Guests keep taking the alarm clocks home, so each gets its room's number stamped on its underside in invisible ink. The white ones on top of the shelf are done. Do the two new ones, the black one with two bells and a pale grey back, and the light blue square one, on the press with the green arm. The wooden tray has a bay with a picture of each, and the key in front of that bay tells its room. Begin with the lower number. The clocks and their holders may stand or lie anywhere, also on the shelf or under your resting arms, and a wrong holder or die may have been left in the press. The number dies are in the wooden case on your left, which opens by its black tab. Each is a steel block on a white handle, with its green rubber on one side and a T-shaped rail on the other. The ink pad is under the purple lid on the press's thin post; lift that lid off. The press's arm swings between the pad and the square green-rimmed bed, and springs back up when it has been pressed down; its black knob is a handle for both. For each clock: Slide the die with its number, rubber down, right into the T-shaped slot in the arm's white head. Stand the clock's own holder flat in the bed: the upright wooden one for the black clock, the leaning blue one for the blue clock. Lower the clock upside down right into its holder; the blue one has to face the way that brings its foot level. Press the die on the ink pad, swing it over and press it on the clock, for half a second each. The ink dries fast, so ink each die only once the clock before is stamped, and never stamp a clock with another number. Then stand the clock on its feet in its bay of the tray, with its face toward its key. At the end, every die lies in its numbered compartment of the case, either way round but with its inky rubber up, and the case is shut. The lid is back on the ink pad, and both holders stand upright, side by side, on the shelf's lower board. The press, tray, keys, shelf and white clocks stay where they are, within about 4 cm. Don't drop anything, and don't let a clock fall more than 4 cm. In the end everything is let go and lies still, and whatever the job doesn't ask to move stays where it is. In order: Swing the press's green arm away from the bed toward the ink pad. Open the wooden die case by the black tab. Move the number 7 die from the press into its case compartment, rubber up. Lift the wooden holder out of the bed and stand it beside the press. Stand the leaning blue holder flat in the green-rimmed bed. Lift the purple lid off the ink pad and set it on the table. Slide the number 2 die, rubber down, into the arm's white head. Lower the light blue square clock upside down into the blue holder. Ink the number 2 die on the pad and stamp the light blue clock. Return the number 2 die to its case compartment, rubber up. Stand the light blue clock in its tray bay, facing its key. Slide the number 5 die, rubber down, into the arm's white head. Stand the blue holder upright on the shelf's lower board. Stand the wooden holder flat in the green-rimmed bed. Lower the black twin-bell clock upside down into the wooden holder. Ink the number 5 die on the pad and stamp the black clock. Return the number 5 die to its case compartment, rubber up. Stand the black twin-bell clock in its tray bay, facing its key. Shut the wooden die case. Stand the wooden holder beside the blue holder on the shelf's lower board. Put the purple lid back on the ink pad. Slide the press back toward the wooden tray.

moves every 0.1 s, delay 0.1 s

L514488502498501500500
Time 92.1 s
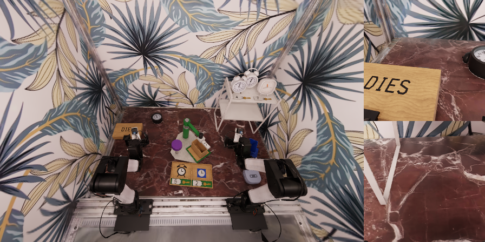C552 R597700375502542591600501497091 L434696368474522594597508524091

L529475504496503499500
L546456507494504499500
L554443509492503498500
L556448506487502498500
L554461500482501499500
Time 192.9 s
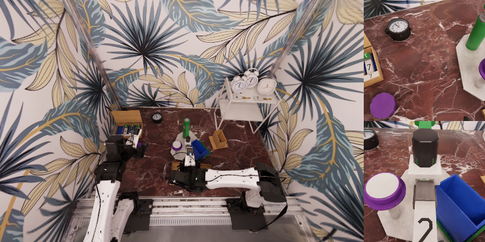C552 R518680329495545589600499506020 L453662333527556579594503466060

R499498503
R499498505
R499499506
R499499509
R499500510
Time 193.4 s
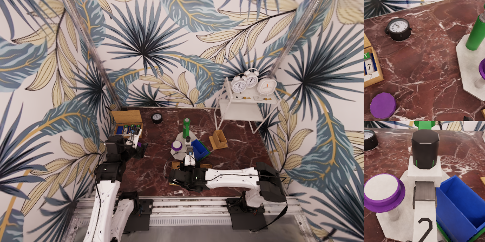C552 R518680331495545589600499506020 L453662333527556579594503466060

R499500510
R498501510
R498501507
R498501507
R498501508
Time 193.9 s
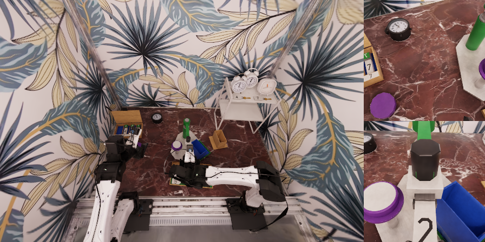C552 R518680334496545589600499505020 L453662333527556579594503466060

R498501507
R497501504
R498501502
R498501502
R498501501
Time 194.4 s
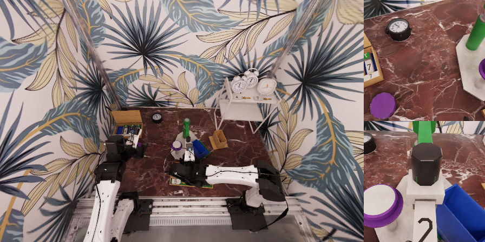C552 R518680335496545589600498506020 L453662333527556579594503466060

R498501501
R498501501
R498501501
R498501501
R498501501
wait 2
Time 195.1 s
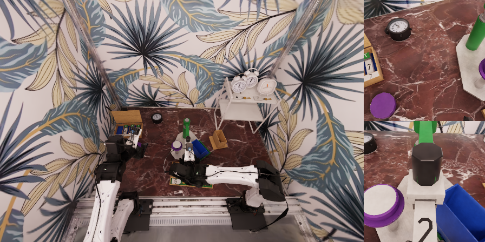C552 R518680335495545589600499506020 L453662333527556579594503466060

hold
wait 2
R499501501501501500514
hold
hold
R501501499500500498491
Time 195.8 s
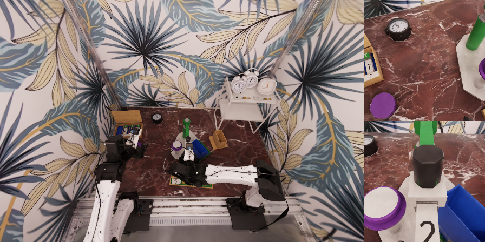C552 R517680336495544589600501505032 L453662333527556579594503466060

R502500498500500497490
R502500498500500497494
R502500498
R502499499
R501499499
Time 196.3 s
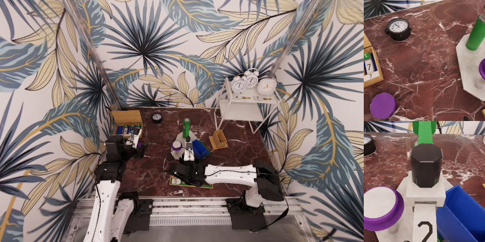C552 R518680336497544590600498505023 L453662333527556579594503466060

R500499499500500500517
R500499500500500501517
R500500500500500501510
hold
hold
